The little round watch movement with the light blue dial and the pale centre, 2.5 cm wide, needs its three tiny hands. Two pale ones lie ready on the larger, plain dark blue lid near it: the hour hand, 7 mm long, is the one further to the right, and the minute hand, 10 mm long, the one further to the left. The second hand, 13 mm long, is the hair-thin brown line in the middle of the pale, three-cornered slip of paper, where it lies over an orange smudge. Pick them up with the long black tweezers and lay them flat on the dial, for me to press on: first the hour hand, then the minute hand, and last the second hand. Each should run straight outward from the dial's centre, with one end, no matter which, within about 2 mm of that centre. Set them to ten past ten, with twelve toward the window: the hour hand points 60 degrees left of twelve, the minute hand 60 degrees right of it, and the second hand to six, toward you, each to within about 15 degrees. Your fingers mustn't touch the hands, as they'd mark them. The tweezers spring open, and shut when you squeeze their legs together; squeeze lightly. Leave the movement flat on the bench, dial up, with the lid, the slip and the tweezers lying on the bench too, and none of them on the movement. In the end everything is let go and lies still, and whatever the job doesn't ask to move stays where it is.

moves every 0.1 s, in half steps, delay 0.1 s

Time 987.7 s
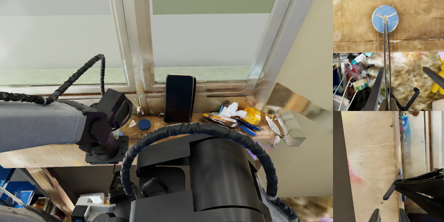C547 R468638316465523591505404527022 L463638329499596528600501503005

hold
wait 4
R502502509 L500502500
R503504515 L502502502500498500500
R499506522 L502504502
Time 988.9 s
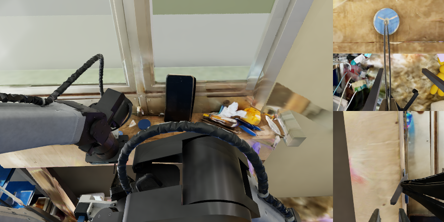C547 R468640318465524591504404527022 L463638330499596529600500505005

R488494520 L502504500
R488496520 L502504500
R490494518 L500504500
R491492514 L500504498
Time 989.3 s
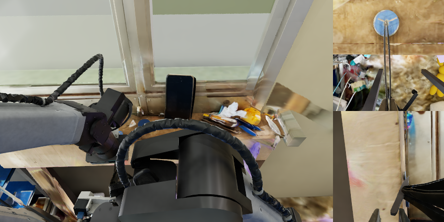C547 R467641321465524590504404527022 L464638330499595530600499505005

R494492509
R494492507
R494492507
R496492507
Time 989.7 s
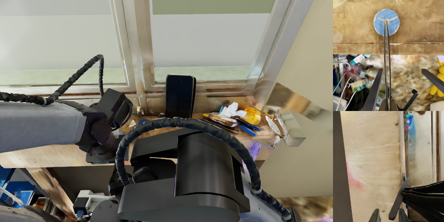C547 R466641321465524590504404527022 L464638330499596529600500505005

R496492507
R499496504
hold
hold
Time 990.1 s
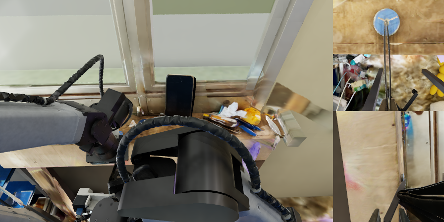C547 R466640322465523591505404527022 L464638330499596529600500505005

hold
L500500500500500500515
L500500500500500500515
L500500498500500500509
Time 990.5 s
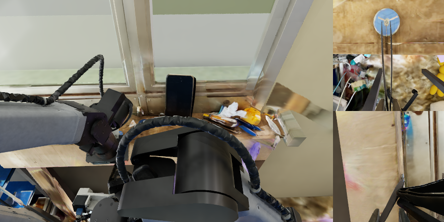C547 R466640322465523591505404527022 L464638330499596529600500505015

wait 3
R500504502 L500504502
R500510502 L500508500
R499516504 L500514500
R499518504 L500518500
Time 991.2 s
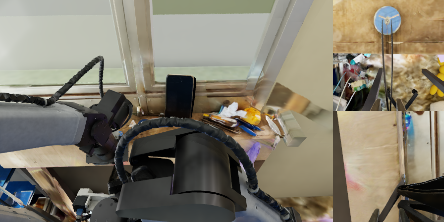C547 R466641322465523591505404527022 L463639329499596529600500506019

R499510504 L501514504
R499508506 L503512505
R499508506 L503510507
R499510506 L503510505
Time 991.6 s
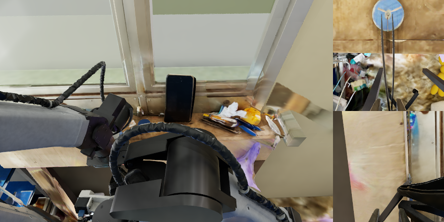C547 R466644323465524590504404527022 L463642329498596528600500506019

R501510504 L501512504
R499508504 L503512505
R499504504 L501508504
R499502504 L501504504
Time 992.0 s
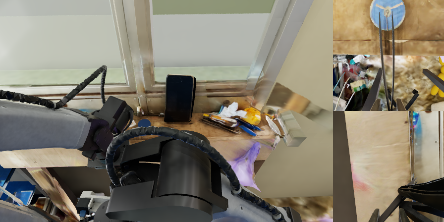C547 R466646323465524590505404527022 L463644329498596529600500506019

L501500504
R499498504
hold
hold
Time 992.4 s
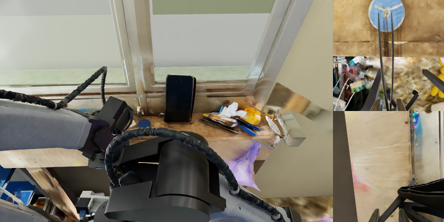C547 R465646323464523590505404527022 L463644329499596529600500506019

hold
hold
hold
hold
L500500500500500500489
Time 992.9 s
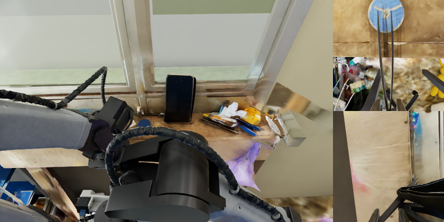C547 R465646323464523591505404527022 L463644330499596529600500506019

L500500500500500500489
L500500500500500500494
hold
hold
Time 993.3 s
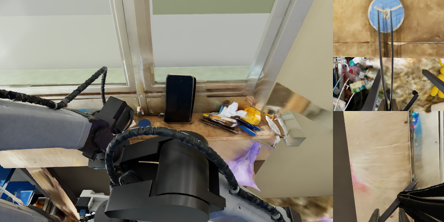C547 R465646324464523591505404527022 L463644330499596529600500506007

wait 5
L500500500500500500513
L500500500500500500513
L500500500500500500507
hold
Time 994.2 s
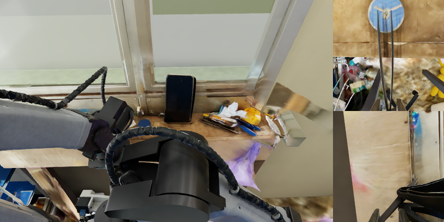C547 R465646324464523591505404527022 L463644330499596529600500506019

hold
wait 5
L500500500500500500488
L500500500500500500488
L500500500500500500495
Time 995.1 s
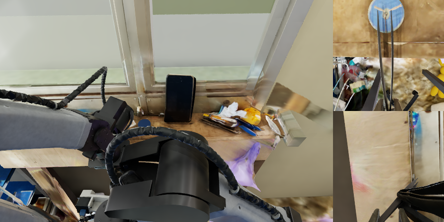C547 R465646324464523591505404527022 L463644330499596529600500506010

hold
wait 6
R508496479
R517494459
R524488452 L500498500
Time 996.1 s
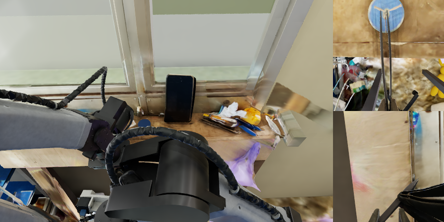C547 R466646323465524590505404527022 L463644330499596529600500506006

R520478451 L500496500
R515466466501506506500 L500490500
R512460480500508508500 L500484500
R509468487501508504500 L502478500
